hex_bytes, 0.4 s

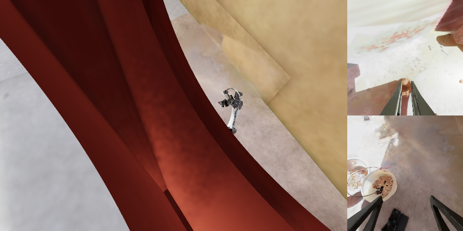R 470 1522 897, -42 69 58, 82 1 58, 93. L 42 1741 188, -72 69 -7, -11 -1 99, 19. Camera 1904, 0 90 43, 100 0 0

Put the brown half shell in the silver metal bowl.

80080080080080080000095B81368179980685CD15
